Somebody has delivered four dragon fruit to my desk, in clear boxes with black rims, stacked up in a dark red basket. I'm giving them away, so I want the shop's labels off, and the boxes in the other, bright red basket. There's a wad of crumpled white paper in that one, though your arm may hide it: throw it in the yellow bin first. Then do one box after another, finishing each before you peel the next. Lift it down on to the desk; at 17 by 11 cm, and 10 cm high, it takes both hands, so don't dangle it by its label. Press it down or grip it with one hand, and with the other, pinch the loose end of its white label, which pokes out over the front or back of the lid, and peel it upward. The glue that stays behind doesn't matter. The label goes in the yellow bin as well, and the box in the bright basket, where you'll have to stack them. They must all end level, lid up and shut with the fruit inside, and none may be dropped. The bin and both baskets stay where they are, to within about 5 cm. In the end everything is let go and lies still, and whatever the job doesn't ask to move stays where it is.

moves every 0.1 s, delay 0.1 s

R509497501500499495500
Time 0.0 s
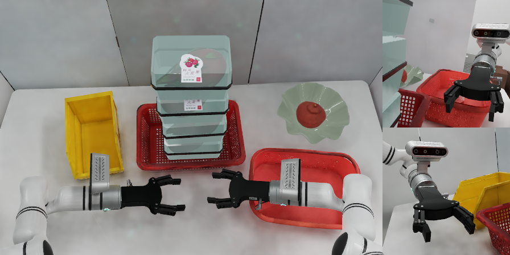C560 R508714330405526517520512597062e569661278 L490712325596524512516483403062e425661276

R518494502500499489500
R530493502500497482500
R538496500499496477500
R546497504500496473500
R549498504500496471500e523492505
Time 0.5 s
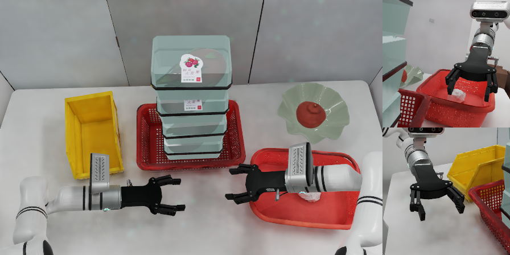C560 R521711331416552512520509598062e569662274 L490712325596524512516483403062e425661276

R550498505500495471500e526488510
R553498506500496471500
R554499507500496470500
R553498507500495470500
R556498508500495470500
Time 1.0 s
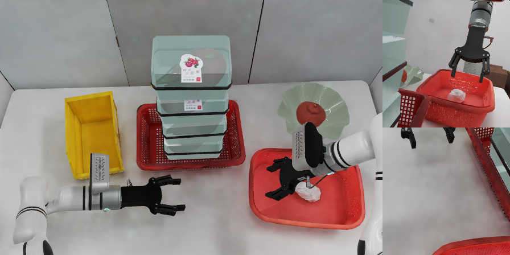C560 R547711332452588504515503599062e579656280 L490712325596524512516483403062e425661276

R559498509500496470500
R557498508500497474500e518480513
R552497507500497479500e518481510
R540497507500498486500
R527498505500499491500
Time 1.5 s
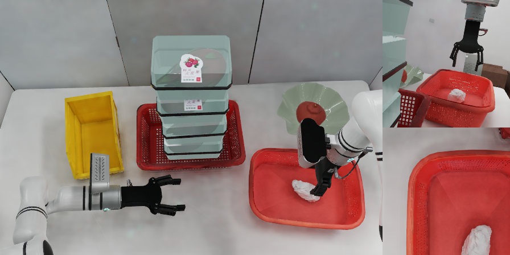C560 R572711333492600500509501600062e586649286 L490712325596524512516483403062e425661276

R512499503500500496500
R504499501
hold
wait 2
R500510501501506500500
R500519500501512500500
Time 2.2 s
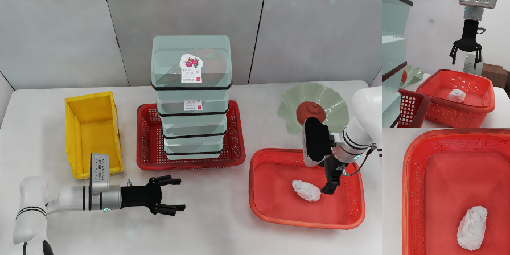C560 R578711335500600500511500599062e587647287 L490712325596524512516483403062e425661276

R498535498499520500500
R498546498499526500500
R497549497499518501500
R497549497499509501500
R498538498500504500500
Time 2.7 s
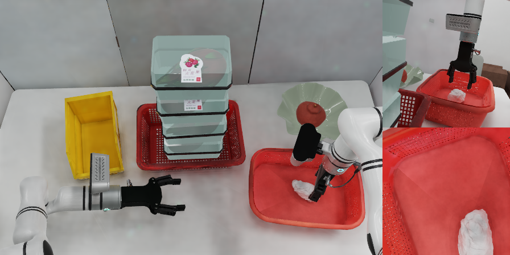C560 R578730335500600500542500591062e582653283 L490712325596524512516483403062e425661276

R497527498
R498514499500500500468
R499505499500500500467
R500501500500500500479
R500501499500500500490
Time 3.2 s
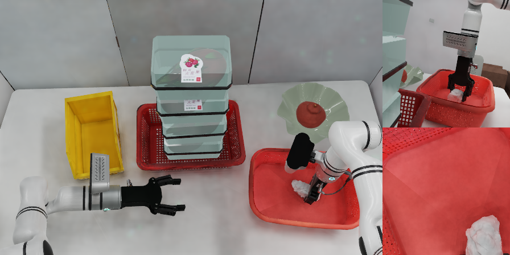C560 R578739335500600500544500590040e579655282 L490712325596524512516483403062e425661276

R500501499500500500491
R500501499500500500491
R499489500
R499477500
R498459500
R496448499
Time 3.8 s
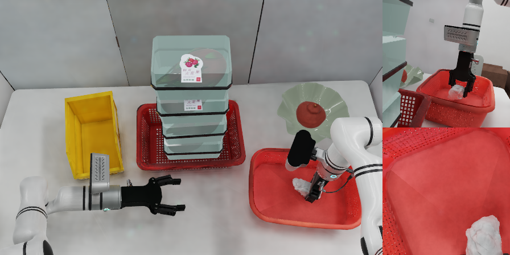C560 R577732334500600500544500590040e580655282 L490712325596524512516483403062e425661276

R488448499
R483453497
R484466497
R490477499
R496489499e505494505
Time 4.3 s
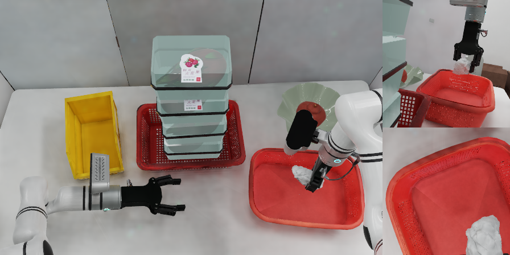C560 R571711333500600500544500590040e580651287 L490712325596524512516483403062e425661276

R499496501e506495502
hold
hold
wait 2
R489501498500499502490 L500498500501501501500
R479501496501498504490 L501497501501502502500
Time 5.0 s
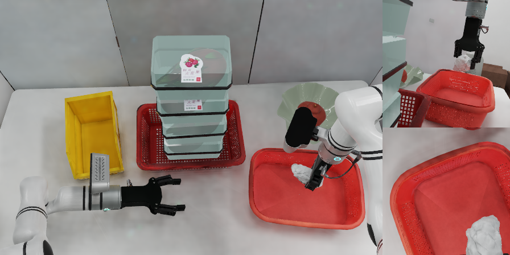C560 R570709333500600500544500590040e582650288 L490712325596524512516483403062e425661276

R462502494502495508490 L502495501502505504500
R452504491502494510490 L502493501503507506500
R442505490503492514490e493511489 L502491502504508508500
R438505490504491516490e496511487 L502491501505509509500
R440504490504491517490 L503491501505511510500
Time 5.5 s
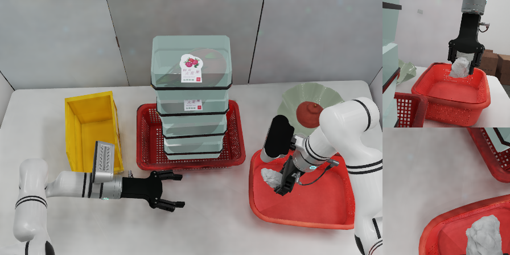C560 R551710331486599504536501593040e577654285 L490709326595531505509488401062e426661277

R439504490504491517490 L503491502505511510500
R438504489504491516490 L501491504506510510500e493492512
R438504489504491516490e491510486 L501491503505510510500e492491512
R445503491503493514490e495506490 L500491505505507508500
R455503493502495510490 L500491504504506506500
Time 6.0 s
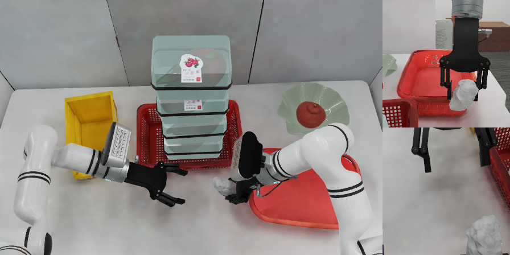C560 R517712327456589508518501598040e572661277 L492704327587548491491497400062e424657282

R467502495501497506490 L500496501502504504500
R476501496501498504490 L500497501501503503500
R489501499e507497502
R496501499e510496503
R503500503
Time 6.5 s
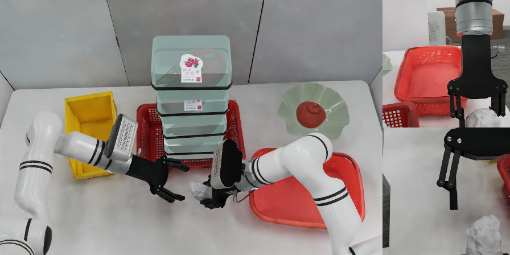C560 R504713325448585507514500599039e570662276 L492702328584553488486500401062e425656285

hold
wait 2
L507504499
L514508499
L521512498
L523513497
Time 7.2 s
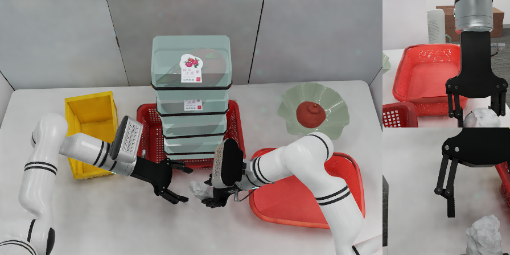C560 R505713326448585507514500599039e571661276 L495705327584554488486500401062e426656285

L520511497
L515508498
L508504499500500499468e498500499
L504502499500500499468e495500499
L499500502500499500479
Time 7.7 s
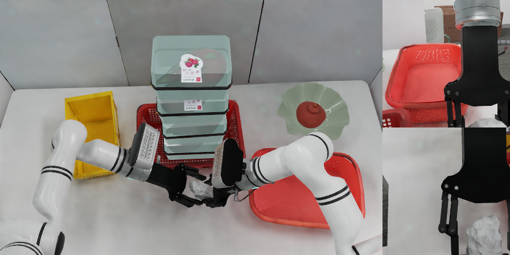C560 R505713326448585508514500599039e571661276 L503709326584553487485500401044e429658284

L499501501500499500494
hold
hold
hold
L499501501500500500506
hold
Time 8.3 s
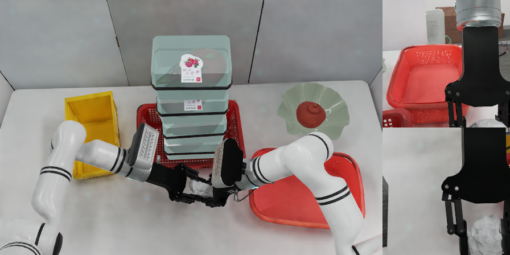C560 R505713326448585508514500599038e571661276 L503709326584553488486500401035e429657284

hold
hold
hold
R500500500500500500525 L499500500500500501490
R500500500500500500525
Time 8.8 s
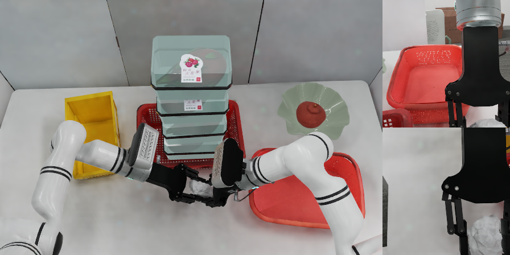C560 R505713326448585508514500599041e571661276 L502709326584553488486500401034e429657284

R500500500500500501518 L501498499
L502498499
L502498499
L502499499
hold
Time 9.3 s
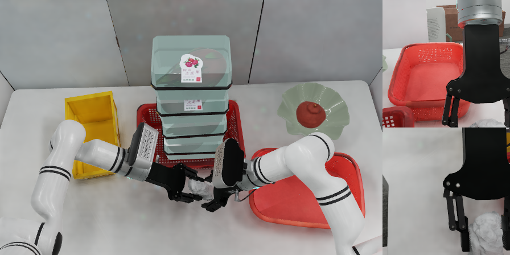C560 R505713326448585507514500599061e571661276 L502709326584553488486500401034e429657284

R503492502 L490495502501499502490
R507485505501499500500 L478490505502498504490
R510475511503498499500 L459486510504495508490
R512468514503498499500e516482522 L447483513505493511490
R512464518504498499493e517479525 L438482516506492513490
R515464520504498498493 L435482517506492515490e465485496
